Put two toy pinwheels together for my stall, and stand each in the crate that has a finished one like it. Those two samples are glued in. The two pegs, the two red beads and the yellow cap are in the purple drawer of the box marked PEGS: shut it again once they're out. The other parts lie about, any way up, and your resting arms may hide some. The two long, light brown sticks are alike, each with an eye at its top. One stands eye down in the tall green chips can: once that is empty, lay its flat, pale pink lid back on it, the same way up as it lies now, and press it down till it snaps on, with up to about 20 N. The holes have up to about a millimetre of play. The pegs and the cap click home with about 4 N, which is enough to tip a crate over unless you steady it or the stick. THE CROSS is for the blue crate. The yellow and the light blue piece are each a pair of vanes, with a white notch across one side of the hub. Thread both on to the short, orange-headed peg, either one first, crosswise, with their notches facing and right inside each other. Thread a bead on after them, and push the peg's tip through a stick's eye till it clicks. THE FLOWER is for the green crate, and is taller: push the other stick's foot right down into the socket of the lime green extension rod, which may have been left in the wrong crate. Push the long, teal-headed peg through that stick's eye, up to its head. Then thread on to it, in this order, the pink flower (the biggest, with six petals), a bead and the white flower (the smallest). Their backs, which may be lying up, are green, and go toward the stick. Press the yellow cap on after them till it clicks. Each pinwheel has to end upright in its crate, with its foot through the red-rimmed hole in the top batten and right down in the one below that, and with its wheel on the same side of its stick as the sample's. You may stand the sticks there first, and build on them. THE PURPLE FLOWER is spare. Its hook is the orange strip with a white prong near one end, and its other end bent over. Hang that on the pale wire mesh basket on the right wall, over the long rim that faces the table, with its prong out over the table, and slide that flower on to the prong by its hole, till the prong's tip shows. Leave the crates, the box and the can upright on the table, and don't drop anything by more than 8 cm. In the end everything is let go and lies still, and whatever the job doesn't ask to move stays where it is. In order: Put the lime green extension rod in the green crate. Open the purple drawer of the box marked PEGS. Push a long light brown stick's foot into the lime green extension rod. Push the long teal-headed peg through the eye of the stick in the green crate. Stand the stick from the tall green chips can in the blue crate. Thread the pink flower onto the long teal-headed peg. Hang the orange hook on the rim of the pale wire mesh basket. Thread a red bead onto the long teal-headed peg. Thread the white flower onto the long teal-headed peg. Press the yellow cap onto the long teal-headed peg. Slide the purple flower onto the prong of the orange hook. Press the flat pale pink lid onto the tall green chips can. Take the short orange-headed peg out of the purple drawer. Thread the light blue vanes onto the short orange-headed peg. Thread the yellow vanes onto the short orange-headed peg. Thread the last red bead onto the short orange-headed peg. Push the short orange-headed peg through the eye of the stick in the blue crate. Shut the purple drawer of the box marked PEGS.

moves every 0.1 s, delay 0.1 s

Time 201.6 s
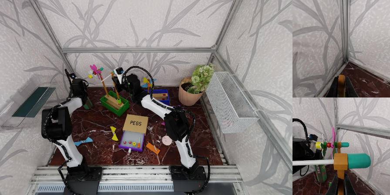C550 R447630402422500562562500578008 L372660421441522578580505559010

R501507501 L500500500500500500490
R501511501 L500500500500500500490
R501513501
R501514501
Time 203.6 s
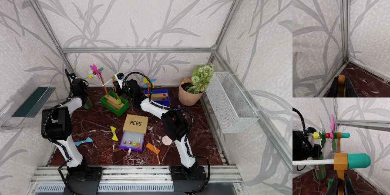C550 R447639402422500563563501578008 L372660421441522578580505559010

R501573501484500485492
R501573501484500485492
R501573501484500485492
R501574501484500485492
R500574501484500485492
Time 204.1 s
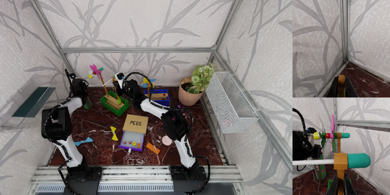C550 R447639402422499563563500578008 L372660421441522578580505559010

R500574501484500485492
R500574501484500484492
R501574501484500484492
R500574501484500484492
R500574501484500484492
R500574501484500484492
R500574501484500484492
R500574501484500485492
R500574501484500485492
R500574501484500484492
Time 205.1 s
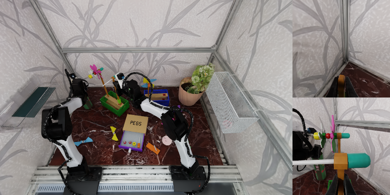C550 R447639402422498563563500578008 L372660421441522578580505559010

R500574501484500484492
R500574501484500484492
R500500500500500500492
hold
R500504500
R500505500
R500505500499500499518 L500500499497500500491
R500505501499500499518 L500501499494500499490
R510505493498500498515 L499493499493500499490
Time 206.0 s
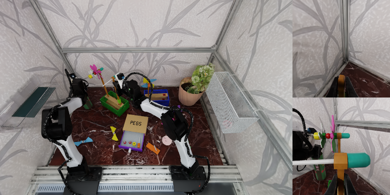C550 R447641402422499563563501578025 L372660421441524577580506559010

R520502484497501497500 L498485500493500499490
R529493477498501498500 L497476500495500499490
R535470474501502501500 L497470500496500500490
R528451481506501505500 L497466497497500500490
